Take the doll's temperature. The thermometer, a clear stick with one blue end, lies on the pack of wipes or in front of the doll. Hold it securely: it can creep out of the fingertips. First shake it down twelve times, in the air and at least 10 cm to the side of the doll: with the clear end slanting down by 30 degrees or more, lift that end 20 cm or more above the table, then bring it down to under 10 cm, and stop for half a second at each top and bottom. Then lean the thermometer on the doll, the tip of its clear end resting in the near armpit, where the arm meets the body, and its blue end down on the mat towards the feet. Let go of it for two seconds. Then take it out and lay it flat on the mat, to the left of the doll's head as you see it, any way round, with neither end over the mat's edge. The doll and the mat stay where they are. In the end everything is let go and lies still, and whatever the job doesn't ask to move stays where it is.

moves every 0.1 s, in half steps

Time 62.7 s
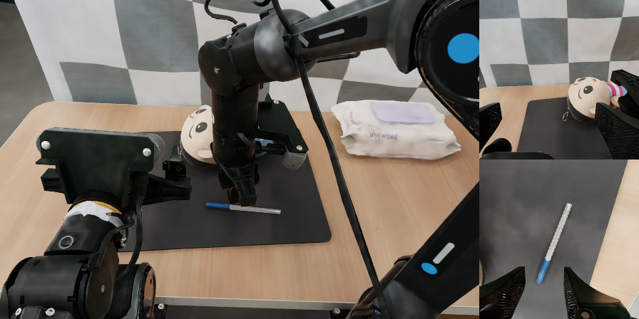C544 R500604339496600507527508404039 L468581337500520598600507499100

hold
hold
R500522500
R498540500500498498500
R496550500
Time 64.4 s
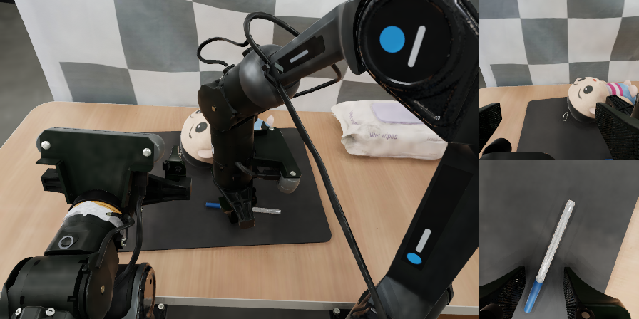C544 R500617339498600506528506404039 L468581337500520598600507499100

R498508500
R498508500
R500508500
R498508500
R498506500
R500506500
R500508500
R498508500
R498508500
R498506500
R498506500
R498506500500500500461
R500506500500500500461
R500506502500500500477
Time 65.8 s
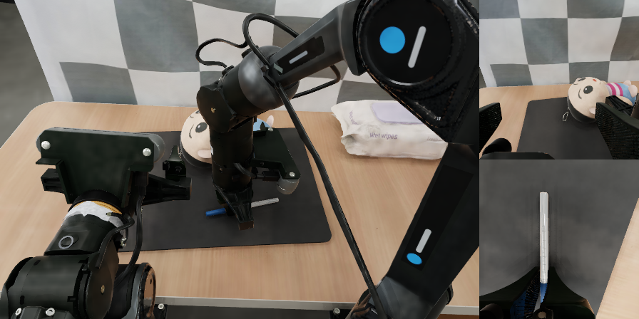C544 R500617339498600506529507404007 L468581337500520598600507499100

R500506502500500500494
R500506502500500500494
R502506500500500500494
R502506500
R502506500
R502506500
R502506500
R502506500
R502506500
R502506500
R502506500
R502506500
R502506500
R502506500
R502506500
R502506500
R502482500
R504458500
R508440500498486496494
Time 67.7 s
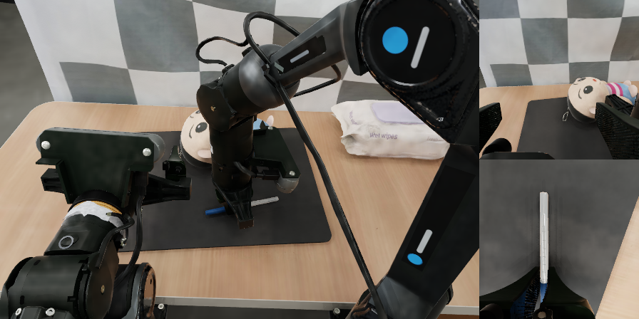C544 R500616339498600507529507405007 L468581337500520598600507499100

R510424501498472494494
R516424501495458490494
R520430501495452488494
R524434501495450488494
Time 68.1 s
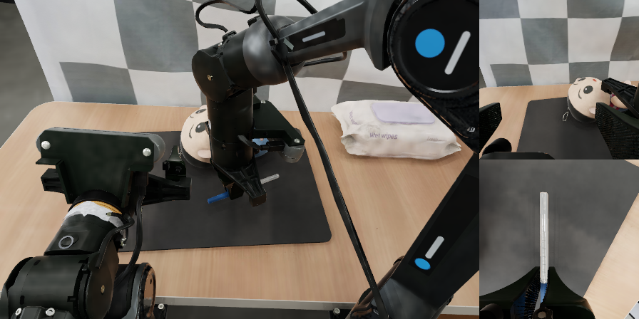C544 R501606339501600504549503413007 L468581337500520598600507499100

R526436501495448488494
R530436500497448490494
R532438500499448490494
R534440500504448494494
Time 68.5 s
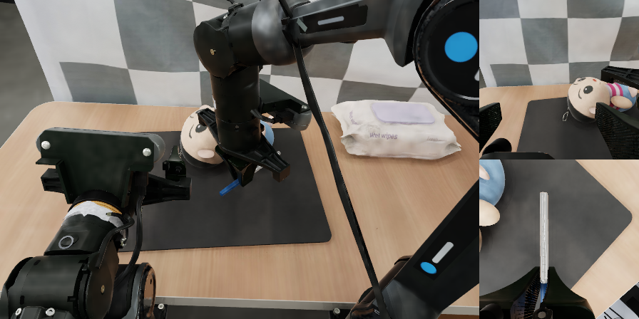C544 R505599340505600504572499430007 L468581337500520598600507499100

R534442502508448496494
R536444502512448497494
R538446502512448495494
R544452500512450493494
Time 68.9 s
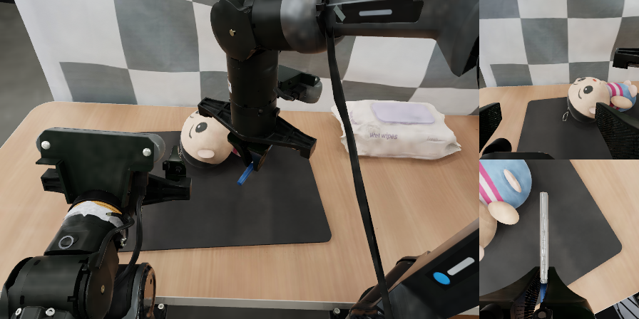C544 R510591341503599512589503454007 L468581337500520598600507499100

R546454498512450491494
R548456497511450489494
R548458497513450487494
R548460499511450485494
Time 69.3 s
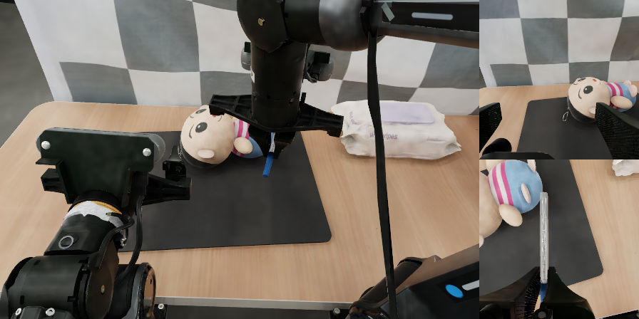C544 R516586342503598519598501481007 L468581337500520598600507499100

R548462499511450483494
R548462499513452481494
R550462497513454479494
R550464497513456475494
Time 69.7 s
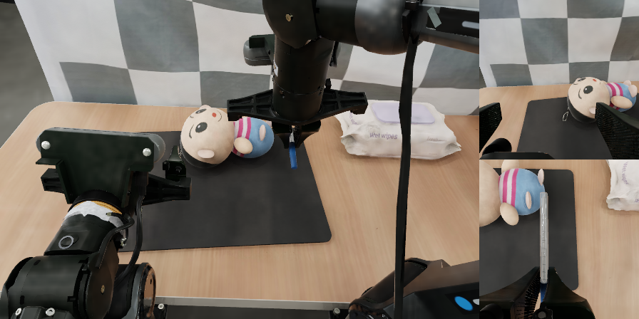C544 R523582343506596527599492507007 L468581337500520598600507499100

R550464499513456473494
R548464499512456471494
R548462499512458471494
R548464497512460469494
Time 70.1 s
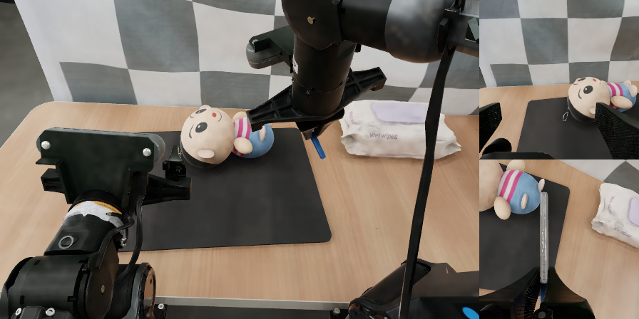C544 R529578344512593536592476531007 L468581337500520598600507499100

R550464497510460467494
R550464497510460467494
R550464497508462466494
R548464497508464464494
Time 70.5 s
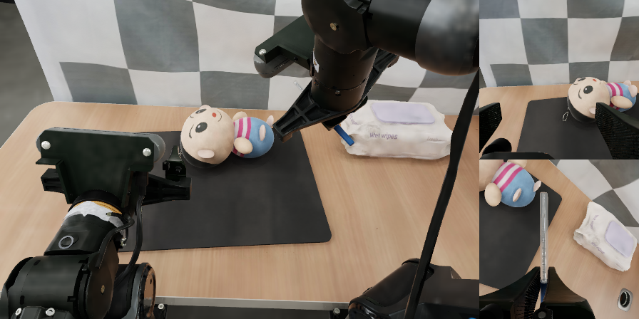C544 R536573345518588544577459549007 L468581337500520598600507499100

R548464497506464464494
R550464497506466462494
R550464497504466462494
R550464495504468460494
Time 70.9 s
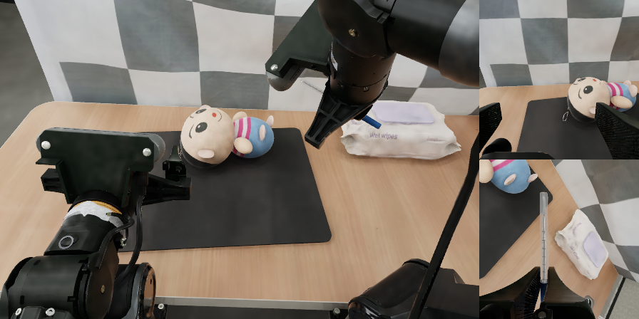C544 R542569346525582551555444563007 L468581337500520598600507499100

R550464495502468460494
R550464495502470458494
R550464495500472458494
R552462495498474456494
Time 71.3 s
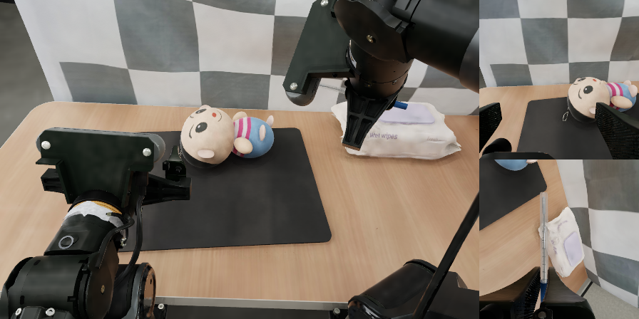C544 R548565347532576557528435571007 L468581337500520598600507499100

R552462495496476456494
R554462495494476454494
R554462493494478454494
R554460493490480454494
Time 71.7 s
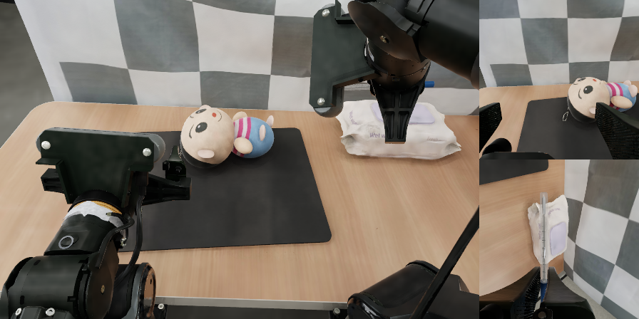C544 R555560348541569559500435576007 L468581337500520598600507499100

R554460493488480457494
R556458493486482457494
R554454493484482457494
R554452495482480459494
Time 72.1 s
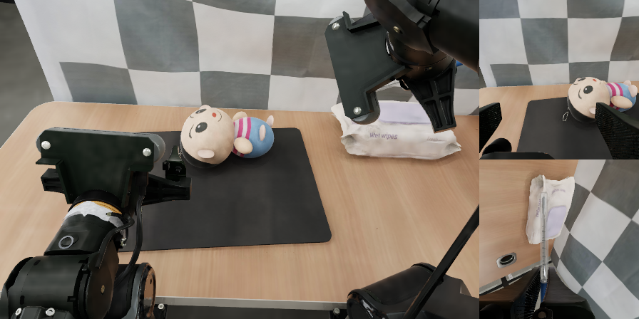C544 R563556348550564558476446581007 L468581337500520598600507499100

R554452495478480461494
R538464496485486475494
R518474497495492488494
R506484498
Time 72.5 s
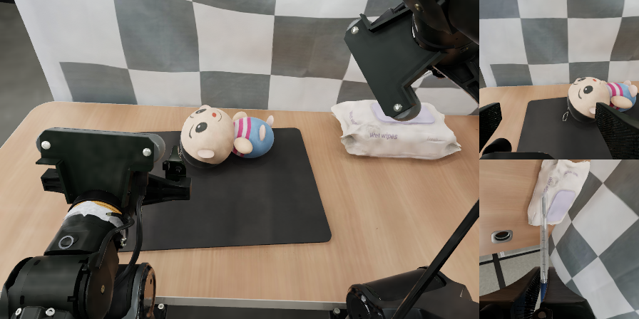C544 R568552348554562557462457582007 L468581337500520598600507499100

R502486498
R502486496
R502488496
R502490496
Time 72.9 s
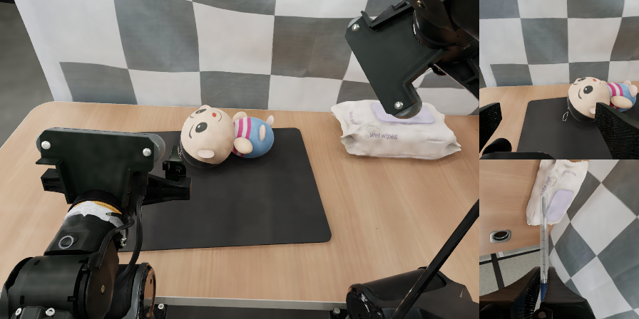C544 R568551348554561558462457582007 L468581337500520598600507499100

R502494496
R500496498
hold
hold
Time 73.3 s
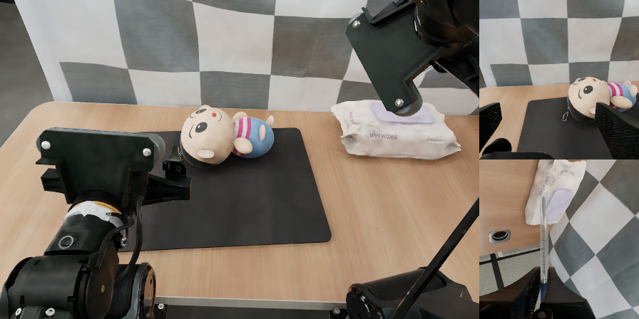C544 R568550348554561558462456581007 L468581337500520598600507499100

hold
hold
hold
hold
hold
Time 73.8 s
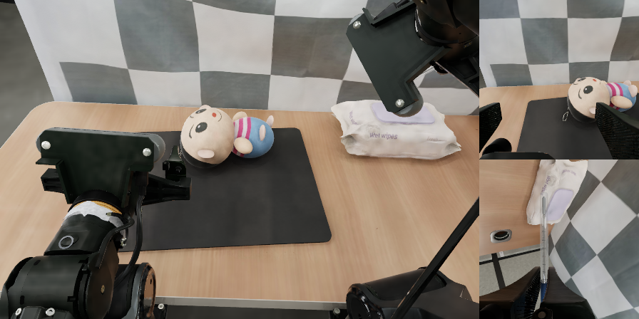C544 R568551348554562557463457582007 L468581337500520598600507499100

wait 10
R505528510490504501494
R507558518480508499494
R509578524476510501494
R507572524478508501494
R505572526478508501494
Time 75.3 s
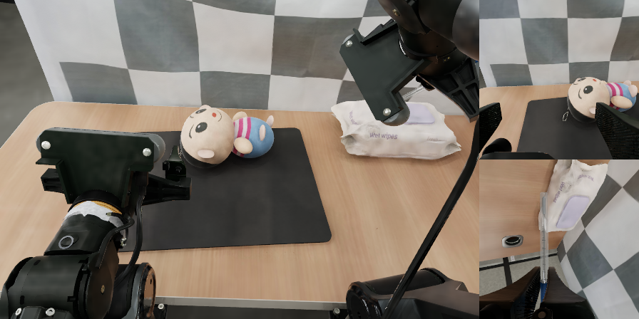C544 R570561351557568546468467589007 L468581337500520598600507499100

R506580530476508501494
R508588530474508503494
R505572524480506503494
R505572524480506503494
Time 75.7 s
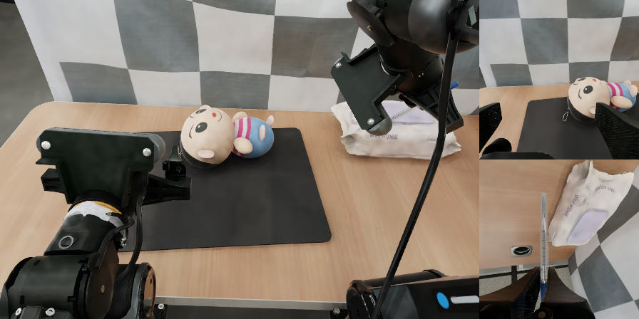C544 R571572355559574533473479594007 L468581337500520598600507499100

R507580526476508501494
R509590528472510501494
R507570524480508503494
R503538516490504503494
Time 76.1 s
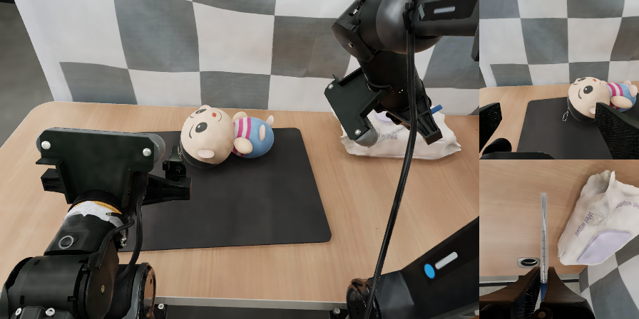C544 R572584358560577520478492597007 L468581337500520598600507499100

R501516510
R500508506
R500506504
R500506502
R500506502
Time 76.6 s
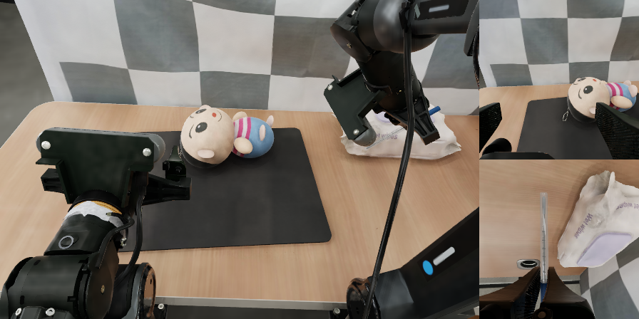C544 R573585359560578519478493597007 L468581337500520598600507499100

R500506502
R500504502
R493458484514494499494
R488410467530488498494
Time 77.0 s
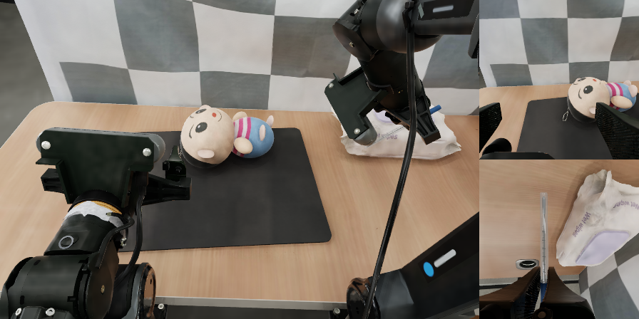C544 R572582359559577524477488597007 L468581337500520598600507499100

R486376455540482500494
R485366449542480498494
R487366443540480496494
R487366443540482496494
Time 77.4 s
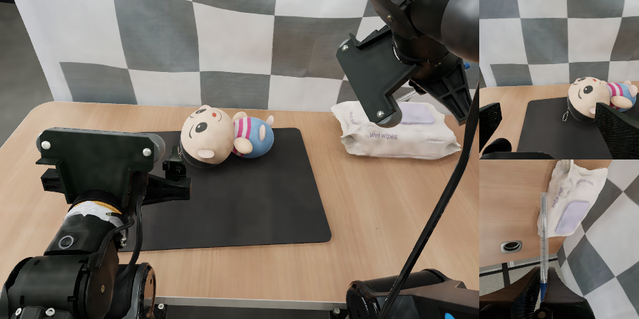C544 R569560352555568549467463587007 L468581337500520598600507499100

R492410460526488497494
R499454476512494497494
R501486488
R504494492
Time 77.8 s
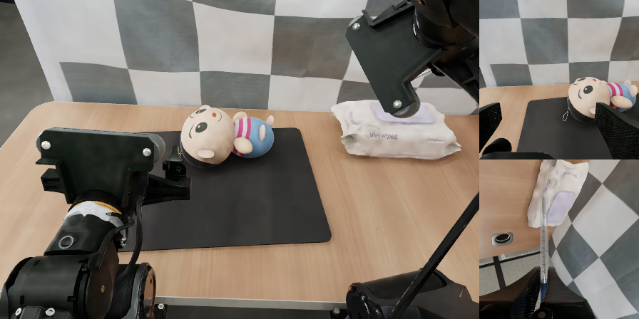C544 R568552349553563556464457583007 L468581337500520598600507499100

R504494494
R504494494
R504496494
R502496496
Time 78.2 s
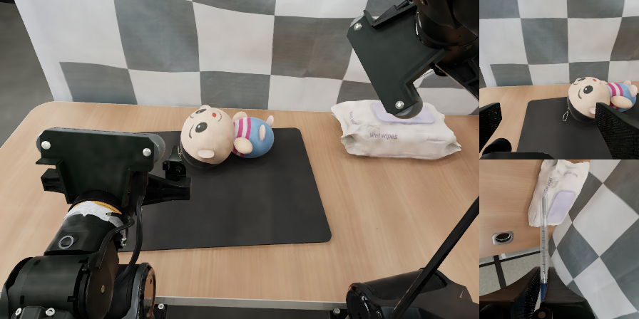C544 R568552348553563556464457583007 L468581337500520598600507499100

hold
hold
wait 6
R503528510492504500494
R507556520482508501494
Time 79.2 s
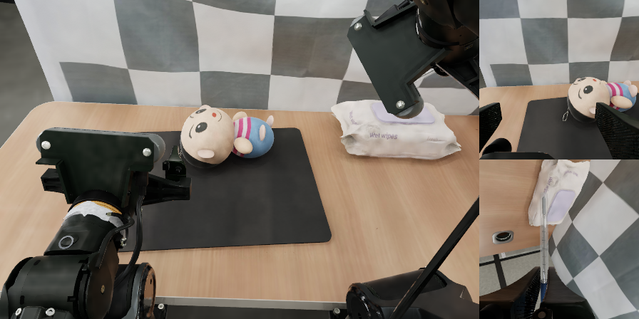C544 R569552348554563555464458583007 L468581337500520598600507499100

R509580528476510501494
R505572526478508501494
R503574528478508503494
R506580530476510503494
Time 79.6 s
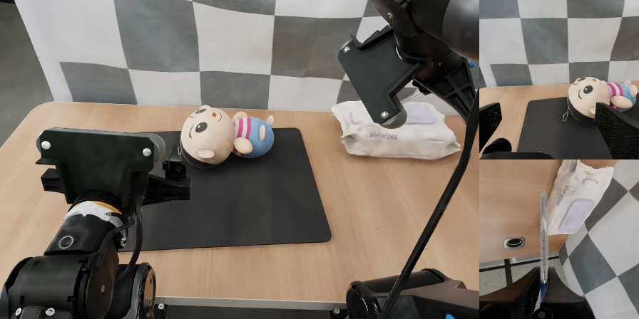C544 R570563352557570543468471590007 L468581337500520598600507499100

R508590532474512503494
R503574524480510503494
R505576524480510503494
R507580526478510503494
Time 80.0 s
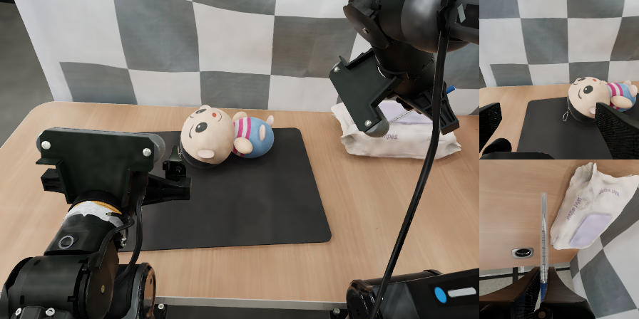C544 R571575356559575530473483595007 L468581337500520598600507499100

R510590530474512503494
R505570524480510503494
R503542516490506503494
R500518508
